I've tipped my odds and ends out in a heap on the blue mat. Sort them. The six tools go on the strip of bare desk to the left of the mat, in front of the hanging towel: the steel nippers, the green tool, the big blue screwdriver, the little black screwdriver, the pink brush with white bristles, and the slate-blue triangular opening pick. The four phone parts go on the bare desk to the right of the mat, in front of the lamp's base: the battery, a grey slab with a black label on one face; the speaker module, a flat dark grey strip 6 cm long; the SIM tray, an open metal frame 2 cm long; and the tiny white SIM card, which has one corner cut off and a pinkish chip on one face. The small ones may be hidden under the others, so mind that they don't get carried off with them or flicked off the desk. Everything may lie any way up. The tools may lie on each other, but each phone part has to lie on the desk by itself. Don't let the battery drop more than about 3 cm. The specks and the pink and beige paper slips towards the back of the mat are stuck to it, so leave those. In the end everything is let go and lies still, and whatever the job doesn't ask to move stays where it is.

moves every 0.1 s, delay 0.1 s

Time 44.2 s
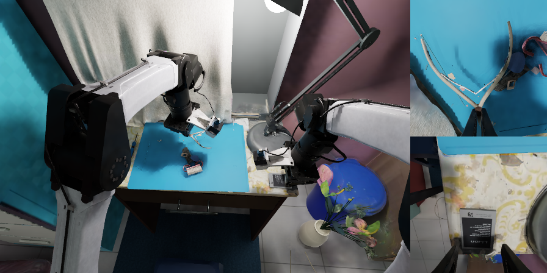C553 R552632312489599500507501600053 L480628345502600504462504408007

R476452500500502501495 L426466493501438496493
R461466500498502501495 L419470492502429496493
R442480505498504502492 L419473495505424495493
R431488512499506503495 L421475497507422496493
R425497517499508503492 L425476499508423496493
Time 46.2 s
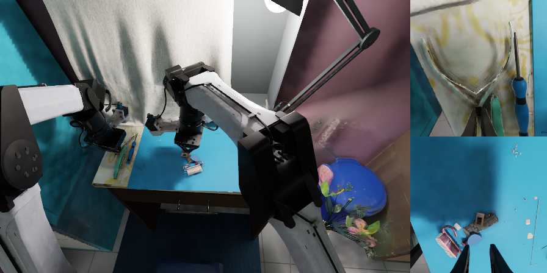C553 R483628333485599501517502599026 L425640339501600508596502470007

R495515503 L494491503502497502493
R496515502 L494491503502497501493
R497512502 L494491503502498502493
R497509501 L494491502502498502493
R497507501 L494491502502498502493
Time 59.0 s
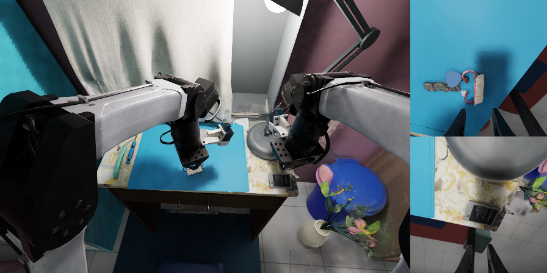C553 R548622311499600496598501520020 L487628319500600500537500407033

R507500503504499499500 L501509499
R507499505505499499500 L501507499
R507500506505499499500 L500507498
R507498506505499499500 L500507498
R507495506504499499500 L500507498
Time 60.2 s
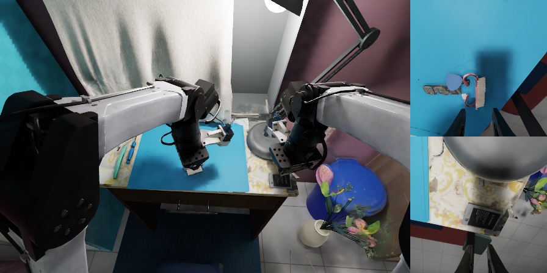C553 R548625310499600497598501520019 L487629320501600501536500407033

R507492504503500499500 L500505498
R507492504503500499500 L500505498
R506492504503499499500 L500505498
R503492504503499499500 L500505498
R501492504503499500500 L500504498
R500492504503499500500 L501502499
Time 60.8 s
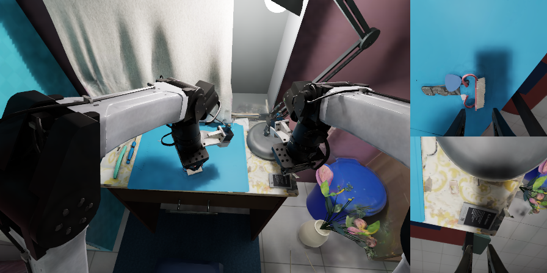C553 R550625310500600497598500520019 L487630319500600500536500407033

R500492504503499500500
R500492504503499500500
R500492504503500500500
R500492504503500500500
R500492504503500500500
R500492504503500500500
R500492504503500500500
R500492504
R500493503
R500496502
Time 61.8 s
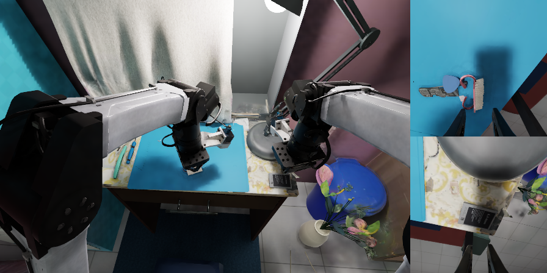C553 R550624311500600499598500520019 L487630319500600499536499407033

hold
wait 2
L502504501
L503508501
L504512501501501500500
L503514500
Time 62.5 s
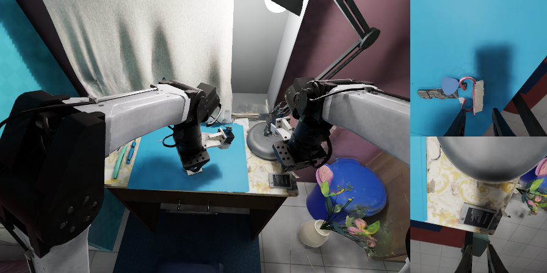C553 R550623311500600500598500520019 L488631319500600499535499406033

L501514499
L499514498
L499512499
L499510499
L499508499
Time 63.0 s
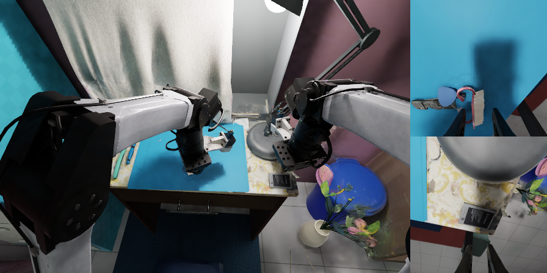C553 R550623311500600500598500520019 L489635320500600500535500406033

L498506498
L498505497499500501495
L498504497499500501495
L498504497499500501490
L498504497499500501490
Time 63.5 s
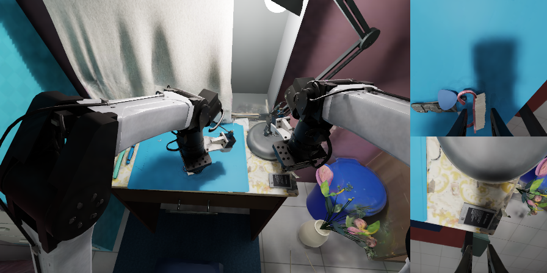C553 R550623311500600500598500520019 L489636320500600501535501406028

L498503497499500501490
L498503498500499501490
L497503498500499500490
L498504498500499500491
L498504498499499500493
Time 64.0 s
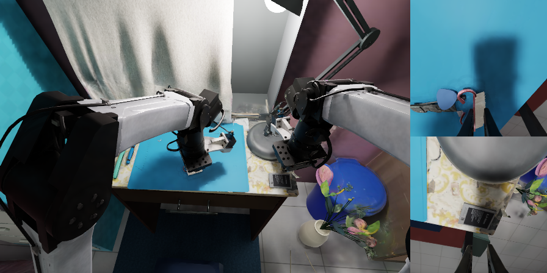C553 R550623311500600500598500520019 L489636320500600501534501406013

L498505497499499500494
L498505497499499500494
L498505497499499500495
L498506497499499500505
L498506497
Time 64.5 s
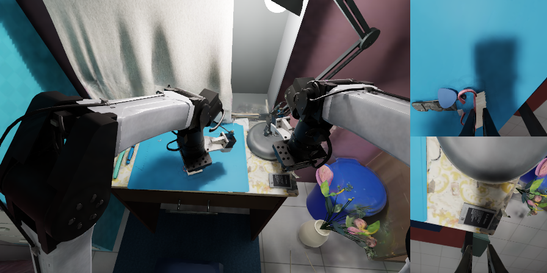C553 R550623311500600500598500520019 L489635320500600501534501406011

L498506497
L498506497
L498506497
L498506497
L498506498
L498506497
L498506497
L498506497
L498506498
L498506498
L498506497
L498506497
L498506498499499500524
L498506497499499500524
L498506497499499500516
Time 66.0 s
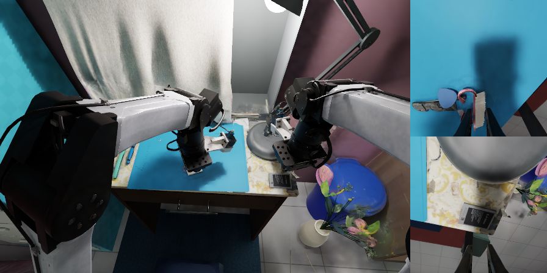C553 R550623311500600500598500520019 L489636320500600501534501406026

L497505497
L497504497
L497504497
L497505496
L496507496
L496507496
L496506496
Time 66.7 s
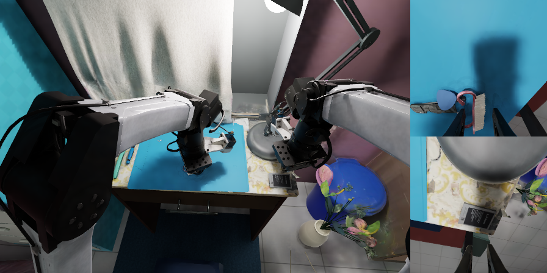C553 R550623311500600500598500520019 L489636320500600501534501406034

L497505497
L497504497
L497504497499499500495
L497503497499499500495
L497503497499499500490
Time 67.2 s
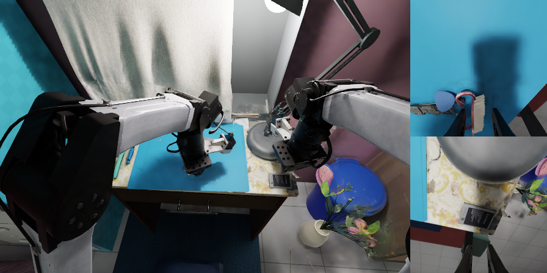C553 R550623311500600500598500520019 L489637319500600501534501406032

L497502498499499500490
L498502499499499500490
L498502499499500500490
L498502498499500500495
L498502499499499500495
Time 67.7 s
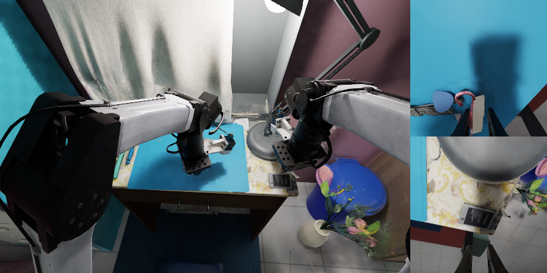C553 R550623311500600500598500520019 L489637319499600501534501406023

L498501499499499500495
L498502499499499500505
L498502499
L498502499
L498502499
L498502499
L498502498
L499502498
L499502498
L499502498
L499501498
L499502498
L499501498
L500495497
L500489497
L500477497
L499466497
L494455500501497499500
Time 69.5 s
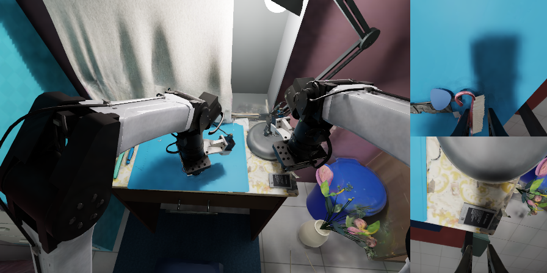C553 R550623311500600500598500520019 L488636318498600499534499406023

L489448502502494499500
L474452502503486499500
L460459504503479499500
L440471505503469499500
L426481503502463499500
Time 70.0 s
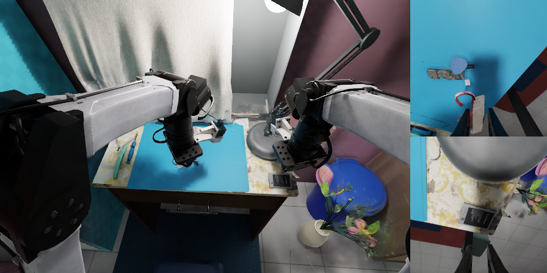C553 R550623311500600500598500520019 L480625320499600499547500412023

L419488501501459500500
L420488504503458500500
L423487506504458500500
L424487507505458500500
L427488507505460500500
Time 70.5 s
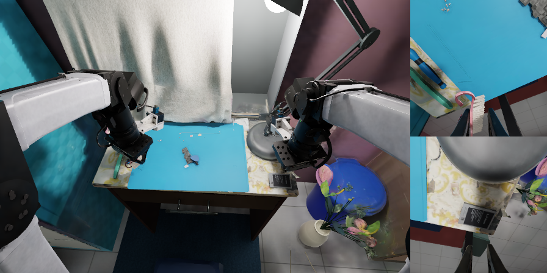C553 R550623311500600500598500520019 L447624321499600495586499449023

L431490506505462500500
L447500506505470500500
L461509507505477501500
L479518508504486501500
L492525506502493500500
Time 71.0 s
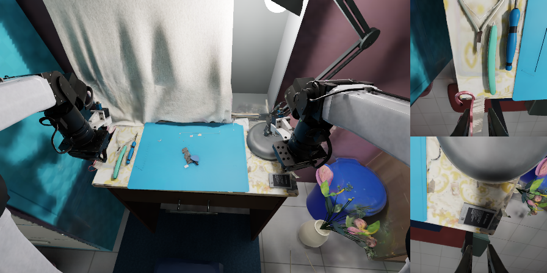C553 R550623311500600500598500520019 L422626322500600498599500490023

L497524504502496500500
L498520505503498500500
L499513506504498501500
L498510507504499501500
L499507506503499500500
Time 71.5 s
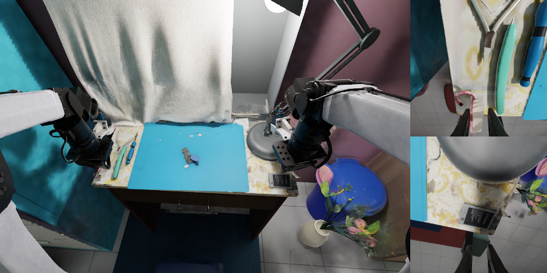C553 R550623311500600500598500520019 L422635321500600497600500493023

L499506505
L499503504
L499501502
L500499502
hold
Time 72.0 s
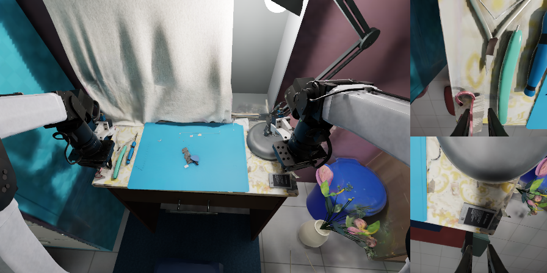C553 R550623311500600500598500520019 L421637323500600499600500493023

hold
hold
L500499501501499500514
L500499501501499500508
hold
hold
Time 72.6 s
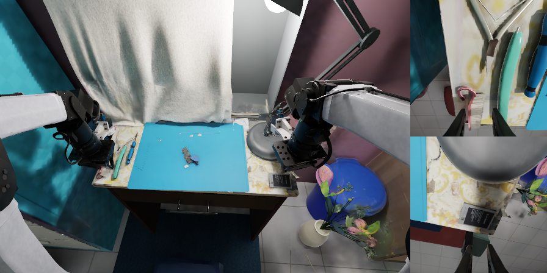C553 R550623311500600500598500520019 L421637323499600499600500493032

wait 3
L500491500
L500484500
L501467500
L501449502
L508439506503498501500
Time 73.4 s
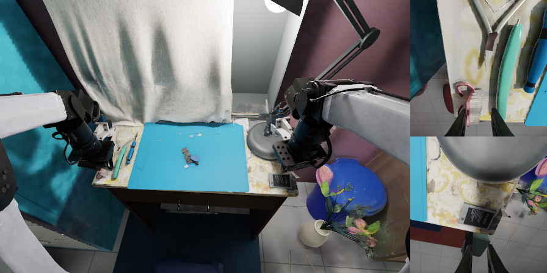C553 R550623311500600500598500520019 L422635322500600497600500494031

L516439506503496501500
L537456502501491502500
L555472501499488502500
L571483503499483504500
L576486508501478505500
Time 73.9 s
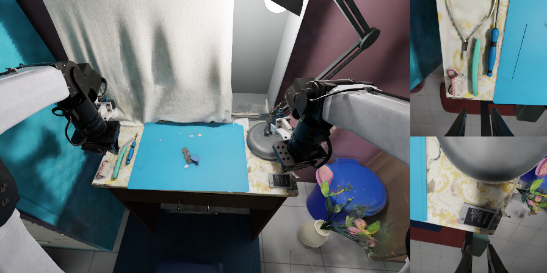C553 R550623311500600500598500520019 L434621325499600499600501500031

L576488513502474506505
L575494514501472507505
L570498512499471508505
L566499510498471509500
L555497507498474509500
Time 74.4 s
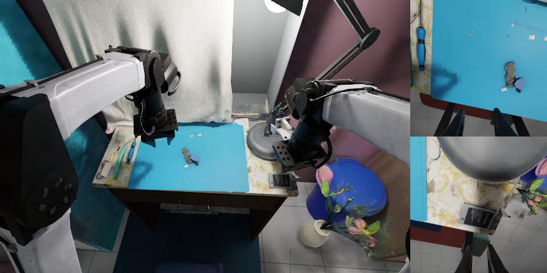C553 R550623311500600500598500520019 L469618330496600500597504522036

L546497505498476509500
L532501500497480509500
L524505498495483509500
L512512495494487510500
L505517494493491510500
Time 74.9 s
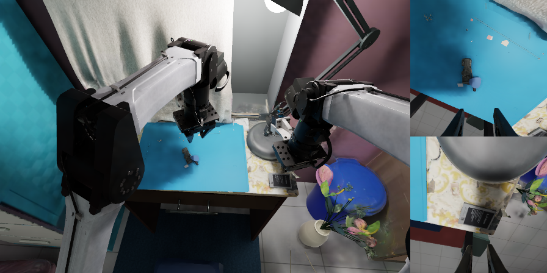C553 R550623311500600500598500520019 L490620334492600497589509544037

L496521491493494510500
L492521492494497509500
L490519494496499507500
L490519494498500506500
L491519496499501506500
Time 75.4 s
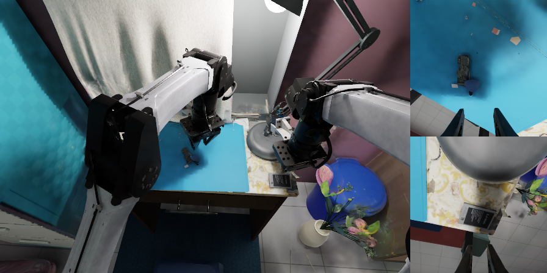C553 R550623311500600500598500520019 L491627332487599489585517549037

L492514499501501505500
L494506503503501503500
L495504503502501503500
L495499503502501503500
L496495503503501503500
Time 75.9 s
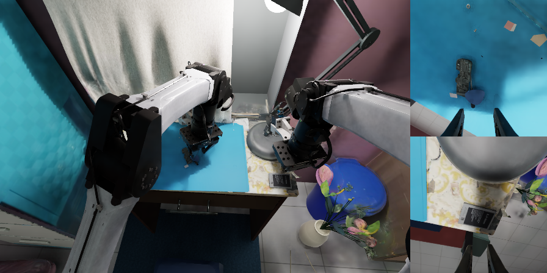C553 R550623311500600500598500520019 L490634331485598487585520549037

L495495503502501503500
L495495502502501503500
L494495501502501504500
L495495501502501504500
L494495501501501504500
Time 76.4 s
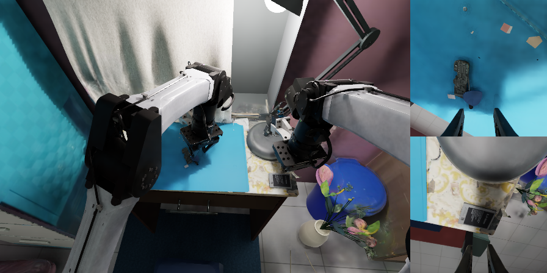C553 R550623311500600500598500520019 L491634331485598487585519549037

L494495501501501504500
L494494501501501504500
L494494501501501504500
L494494501501501504500
L494494501501501504500
L494494501501501504500
L495495501501501503500
L496496500
L498497499
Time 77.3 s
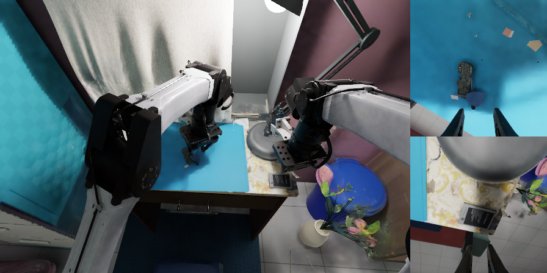C553 R550623311500600500598500520019 L489633332483598488585520549037

L499498499
L499498499
L499498499
L499498499
L499498499
L499498499
L499498499
L499498499
L499498499
L498502498
L498506498
L496512498
L496516499
L497515501
